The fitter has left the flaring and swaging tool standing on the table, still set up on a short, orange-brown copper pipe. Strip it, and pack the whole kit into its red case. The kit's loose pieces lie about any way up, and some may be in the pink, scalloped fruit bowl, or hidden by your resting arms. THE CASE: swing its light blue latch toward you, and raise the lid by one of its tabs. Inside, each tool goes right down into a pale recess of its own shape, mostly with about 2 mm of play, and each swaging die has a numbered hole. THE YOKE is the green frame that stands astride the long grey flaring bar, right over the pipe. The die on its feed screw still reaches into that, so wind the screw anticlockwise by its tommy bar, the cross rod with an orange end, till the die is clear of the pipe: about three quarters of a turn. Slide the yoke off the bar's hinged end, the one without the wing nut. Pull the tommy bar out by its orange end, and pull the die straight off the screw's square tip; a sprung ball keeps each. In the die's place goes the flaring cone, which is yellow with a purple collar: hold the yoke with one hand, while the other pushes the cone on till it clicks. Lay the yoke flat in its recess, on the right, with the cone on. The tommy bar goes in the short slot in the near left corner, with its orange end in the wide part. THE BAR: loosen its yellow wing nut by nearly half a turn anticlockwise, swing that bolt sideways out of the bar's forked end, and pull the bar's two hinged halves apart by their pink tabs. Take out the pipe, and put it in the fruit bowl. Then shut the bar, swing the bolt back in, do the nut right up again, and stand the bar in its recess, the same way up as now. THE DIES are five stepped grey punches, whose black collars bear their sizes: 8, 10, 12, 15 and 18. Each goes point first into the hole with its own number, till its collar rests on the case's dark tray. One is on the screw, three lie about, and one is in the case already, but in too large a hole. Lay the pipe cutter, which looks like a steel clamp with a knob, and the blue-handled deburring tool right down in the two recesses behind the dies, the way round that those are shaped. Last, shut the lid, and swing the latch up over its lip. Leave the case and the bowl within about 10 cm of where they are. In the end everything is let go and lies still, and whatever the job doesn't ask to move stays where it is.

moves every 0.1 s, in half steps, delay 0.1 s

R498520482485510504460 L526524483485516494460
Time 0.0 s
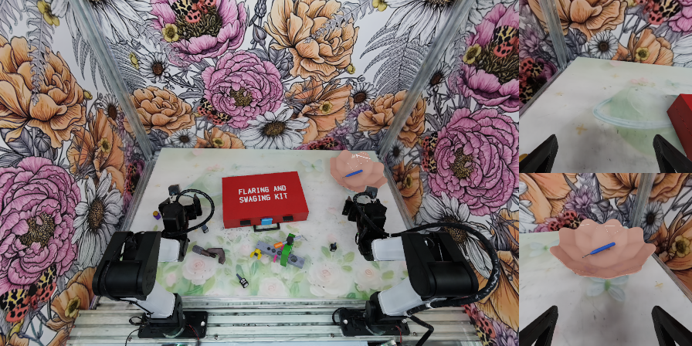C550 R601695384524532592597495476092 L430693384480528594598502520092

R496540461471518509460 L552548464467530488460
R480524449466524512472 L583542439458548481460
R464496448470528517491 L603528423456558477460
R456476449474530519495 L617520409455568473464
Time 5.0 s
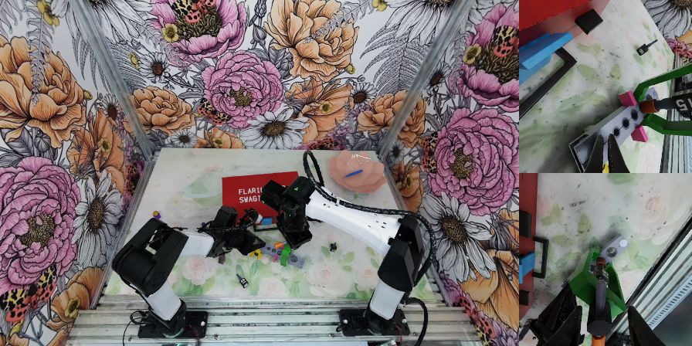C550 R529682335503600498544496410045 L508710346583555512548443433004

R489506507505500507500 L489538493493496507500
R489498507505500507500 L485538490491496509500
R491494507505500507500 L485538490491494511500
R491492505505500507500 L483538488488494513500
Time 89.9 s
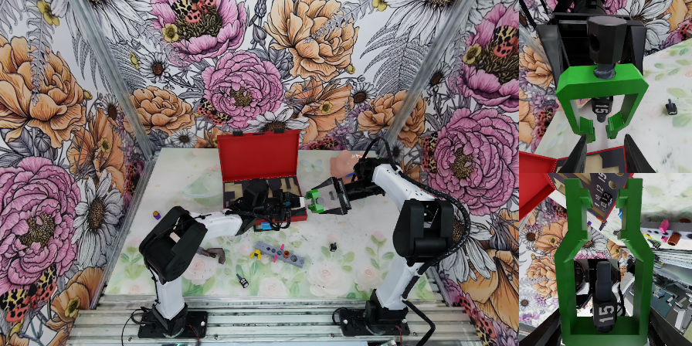C550 R550668365407537492528552419076 L541675367595521524510551415034

L511466493511510491500
L509466495511510491500
L508466497511508491500
L508470497509508493500
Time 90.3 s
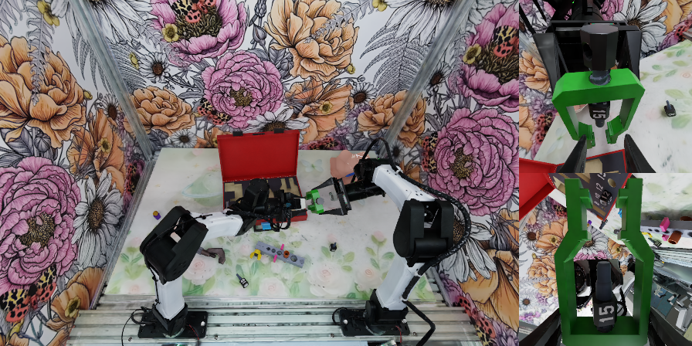C550 R550668365407536492527552419076 L542674366596520522508553416034

L506480499507504495500
L502492498
hold
L498504500
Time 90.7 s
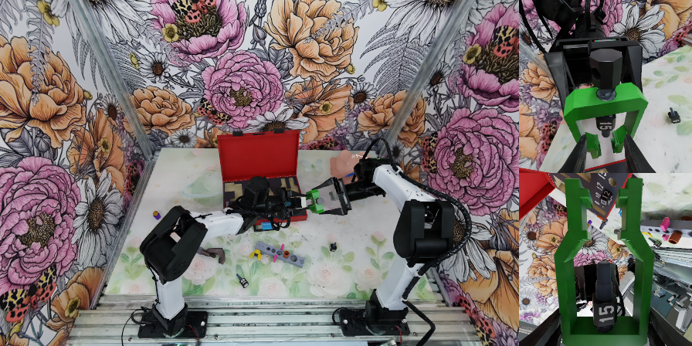C550 R550668364407536492527552419076 L543670366597515520508556418034

L498506500
L498506500
L498506500
L498506500
L498506500
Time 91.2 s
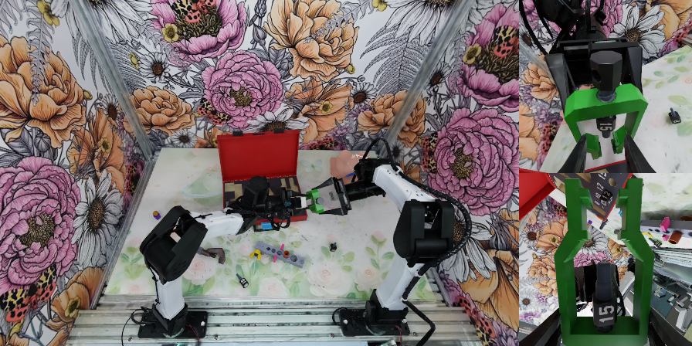C550 R550668365407536492527552419076 L543670366597515520508556418034

L498506500
L498506500
L498506500
L498504500
L500504500
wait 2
L512502503498502504500
L522504504498506504500
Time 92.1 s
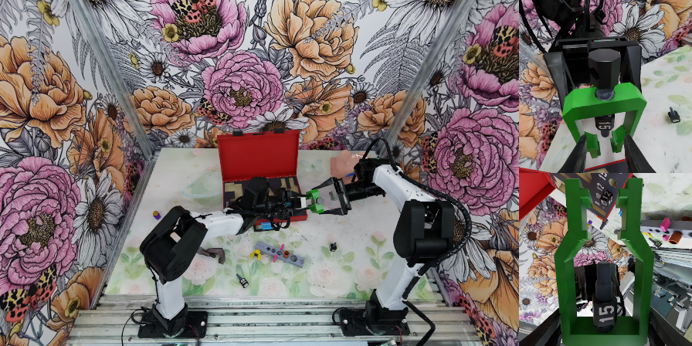C550 R550668365407536492527552419076 L543670366597516520508556417034

L530502505499508506500
L532500504500508504500
L528498499500508504500
L524496499500508502500
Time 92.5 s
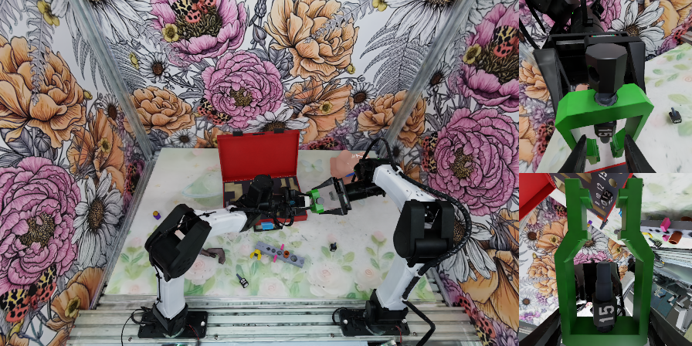C550 R550668365407536492527552419076 L546672367597518518505555417034

L522496499500508502500
L524496499500508502500
L523496497500510502500
L519494496500508502500
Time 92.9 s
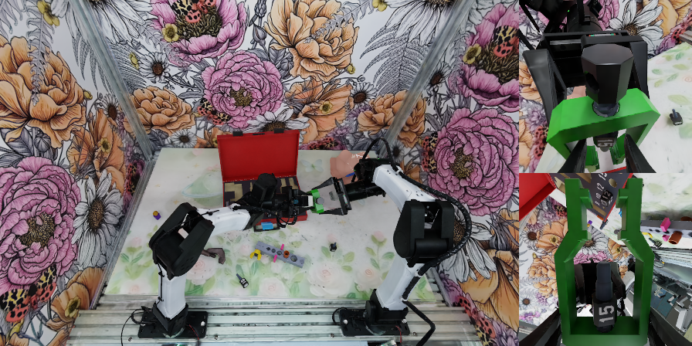C550 R550668365407536492527552419076 L549672368597520517503555416034

L513494495500508500500
L511494495500506500500
L511492495502506500500
L510492497
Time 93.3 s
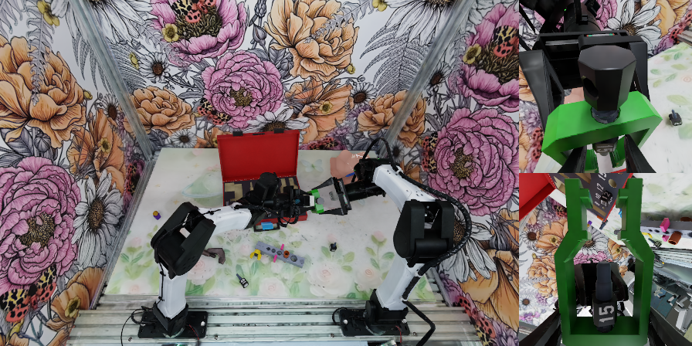C550 R550668365407537492527552419076 L550672368597521516502554416034

L508494497
L504496498
L502496498
hold
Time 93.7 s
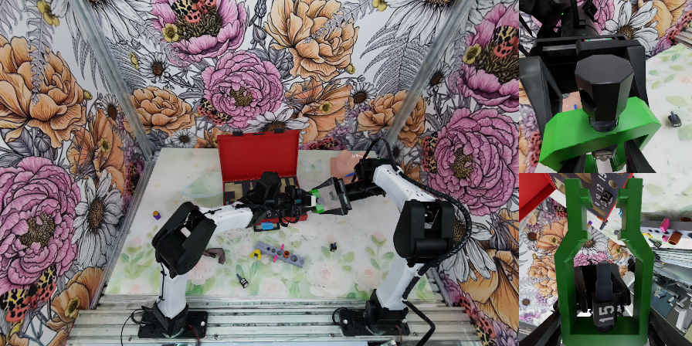C550 R551668365407537492527552419076 L551672367597521514500555416034

L500498500500500498466
L500498500500500498466
L500500500500500500480
L500500500500500500480
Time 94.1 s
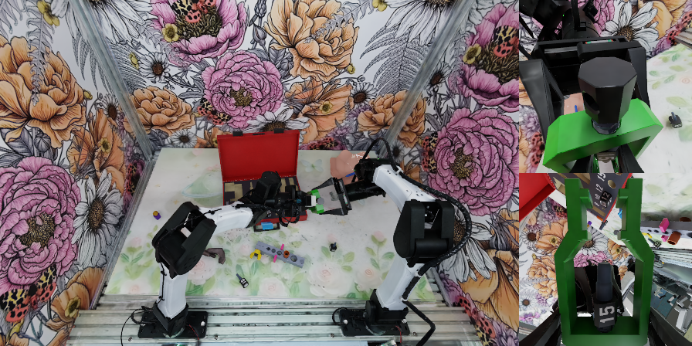C550 R551668365407537492528552419076 L551672367597521514500555417021

L500500500500500500480
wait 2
L500504504
L497510508
L499516512
L498520516
R498496502 L498524514
R498496502 L497522512
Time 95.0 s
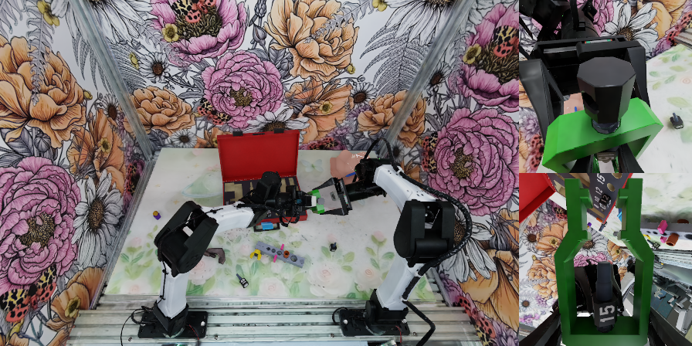C550 R551669365408538493528552419076 L552672368597519512500556417021

R496494500 L494526513
R496494500 L494530515496496504490
R496494500 L494536519496496504490
R496494500 L494538519495494506490
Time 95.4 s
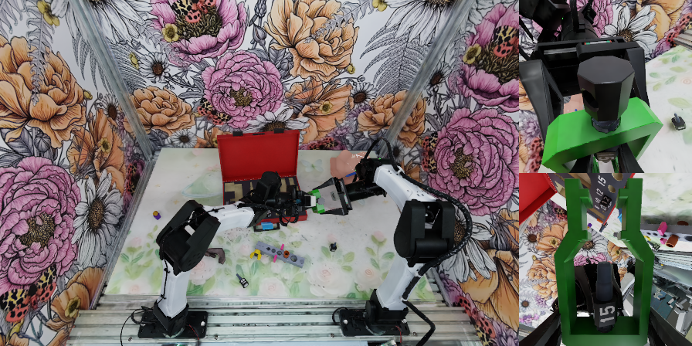C550 R551669365408538493528552419076 L552672368598517511499557418021

R496494498 L494538519495494507490
R496494498 L494536517493492507490
R496494498 L494538517493492509490
R496494498 L492538517493490509490
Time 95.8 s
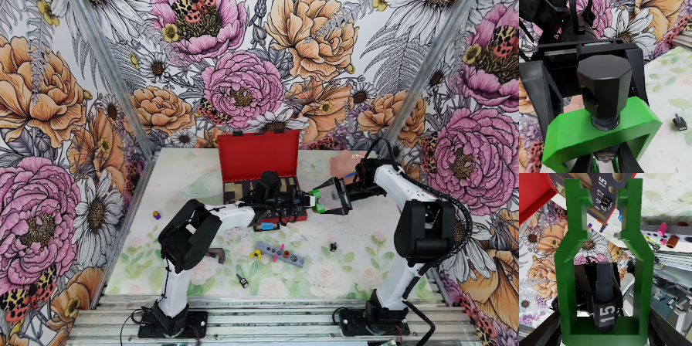C550 R552669365408538493528552419076 L552672368598516509499558418021

R496494498 L492538517493490509490
R494494497 L492536515493490509490
R496496500 L493526511495492507490
R502502504 L496508504
